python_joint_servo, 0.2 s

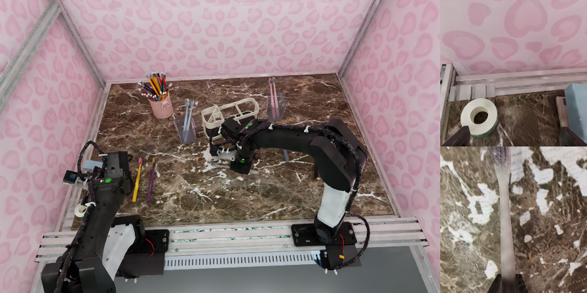R joints 46 104 69 -47 -2 -25, 237 -41 39, 5 13 -99, 95 -31 1, 11. L joints 5 44 21 -38 -56 -64, 147 456 112, 19 85 -49, 98 -16 11, 76. Camera -176 21 847, 53 0 -85, -4 -100 -2
right.servo_j([0.809, 1.816, 1.204, -0.819, -0.032, -0.441])
right.gripper.move(0.011)
left.servo_j([0.087, 0.769, 0.368, -0.669, -0.981, -1.121])
left.gripper.move(0.076)

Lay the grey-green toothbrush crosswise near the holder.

right.servo_j([0.803, 1.860, 1.227, -0.773, -0.092, -0.597])
right.gripper.move(0.000)
left.servo_j([0.242, 0.863, 0.377, -0.657, -0.953, -1.153])
left.gripper.move(0.077)
